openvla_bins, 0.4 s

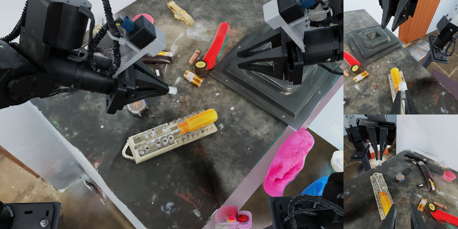R 129 -100 489, -94 10 33, 6 -90 44, 20. L -18 -46 473, 88 15 44, 15 81 -57, 6. Camera 569, 2 -50 -87

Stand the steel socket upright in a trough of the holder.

160 118 136 129 172 100 51 116 141 140 118 77 145 0
